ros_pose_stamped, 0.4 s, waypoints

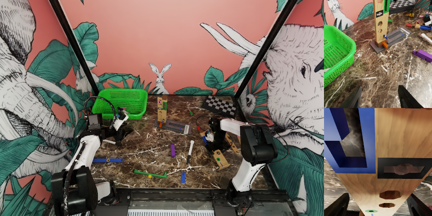R 235 -285 23, -28 -10 -95, 34 -94 0, 86. L 315 243 181, 55 -65 -52, -77 -64 -1, 55. Camera -122 54 879, 64 0 -77, 1 -100 1
right_pose: {position: {x: 0.2355, y: -0.2850, z: 0.0231}, orientation: {x: 0.974, y: 0.171, z: -0.149, w: 0.026}}
right_gripper: {position: 0.0860}
left_pose: {position: {x: 0.3148, y: 0.2435, z: 0.1809}, orientation: {x: 0.789, y: -0.373, z: 0.443, w: 0.205}}
left_gripper: {position: 0.0553}

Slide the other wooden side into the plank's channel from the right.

right_pose: {position: {x: 0.2402, y: -0.2863, z: 0.0193}, orientation: {x: 0.976, y: 0.167, z: -0.139, w: 0.024}}
right_gripper: {position: 0.0864}
left_pose: {position: {x: 0.3145, y: 0.2432, z: 0.1811}, orientation: {x: 0.789, y: -0.373, z: 0.443, w: 0.206}}
left_gripper: {position: 0.0561}
